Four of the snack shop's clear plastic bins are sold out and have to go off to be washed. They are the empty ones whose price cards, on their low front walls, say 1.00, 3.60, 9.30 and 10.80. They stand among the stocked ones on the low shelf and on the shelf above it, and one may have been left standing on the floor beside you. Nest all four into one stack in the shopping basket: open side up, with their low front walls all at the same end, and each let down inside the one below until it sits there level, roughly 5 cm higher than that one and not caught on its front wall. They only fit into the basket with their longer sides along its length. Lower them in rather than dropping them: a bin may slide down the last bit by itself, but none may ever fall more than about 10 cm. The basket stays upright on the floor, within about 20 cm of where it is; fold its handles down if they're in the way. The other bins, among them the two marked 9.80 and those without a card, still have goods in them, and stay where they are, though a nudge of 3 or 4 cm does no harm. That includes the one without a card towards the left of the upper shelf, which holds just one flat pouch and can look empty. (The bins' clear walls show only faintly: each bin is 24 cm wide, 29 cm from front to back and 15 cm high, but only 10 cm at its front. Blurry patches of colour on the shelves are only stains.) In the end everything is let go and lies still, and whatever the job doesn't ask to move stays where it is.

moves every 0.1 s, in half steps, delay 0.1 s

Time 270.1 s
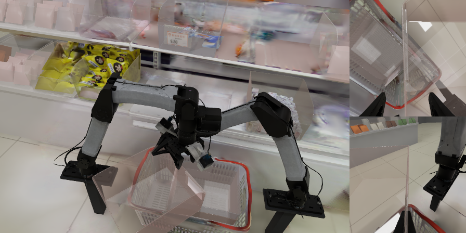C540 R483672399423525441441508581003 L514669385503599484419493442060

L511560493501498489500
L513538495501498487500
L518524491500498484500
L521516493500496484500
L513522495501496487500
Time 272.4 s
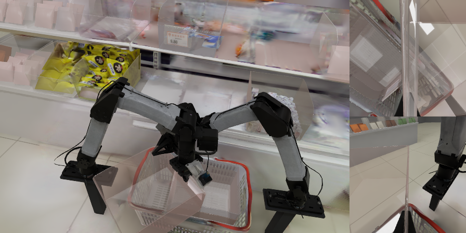C540 R483672399423525442441507581003 L516687383506599485419496442003

R498496500
R498496500
R498496499
R498496500498500500538
R498494500498500500538
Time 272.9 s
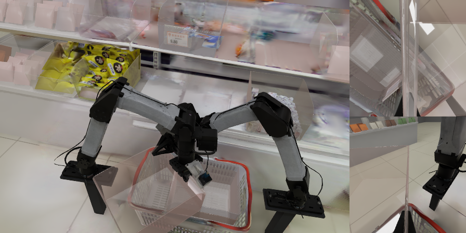C540 R483669398423522440440510580027 L517688383509599487419499441003

R499502506504502501525 L500496498
R502538510509506494500 L487486489493500506498
R515556521507506488500 L483484488491500506498
R526552529507508488500 L483486488491500506498
R545540542507508488500 L486484487493500506498
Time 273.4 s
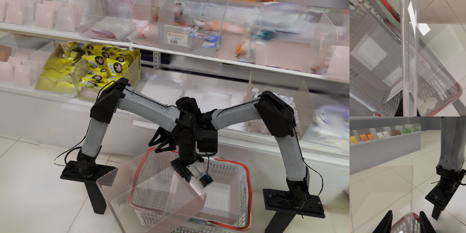C540 R484662399424518438438508578040 L517689384509599488419500441003

R560528551509508487500 L491484488493500504498
R573530552509506485520 L496486491
R578538549506506484520 L501490494
R582548540502510475511 L501494498
R584552533499514469500 L502494500
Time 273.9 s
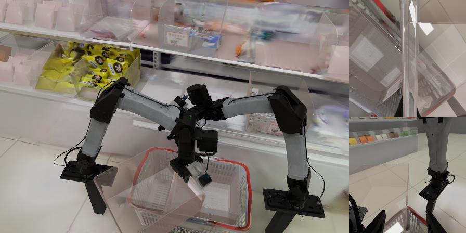C540 R497652410421518442442505581059 L516688383507599485419497442003

R590556523497520462500 L502494500
R594558520493524456500 L502496500
R597566517492528450500 L502494508500492498498
R597572519491534447500 L503492514500486498498
R599582517492538442500 L502488524500472500498
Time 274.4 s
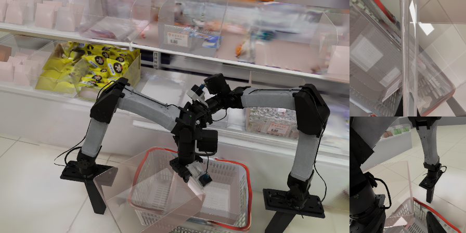C540 R513644414416525452454516588059 L516688383507599485421496439003

R598584515491540438500 L500484535500462500498
R600586514491540438500 L499482548500452502498
R605588515491542436500 L498480552502446501498
R609592514490544434500 L494484551503444503498
R610594512490544434500 L492486549503444503498
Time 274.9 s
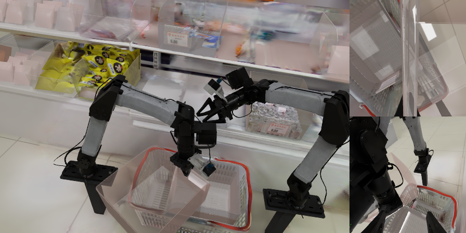C540 R528641417413538469477524594059 L516685389509599486439494421003

R612594510490544434500 L492488549505444503498
R615594509488542435500 L490488552505442503498
R618594510488542435500 L490490552505442503498
R620594510488542435500 L490492550505442503498
R621592507489542437500 L489492548504442501498
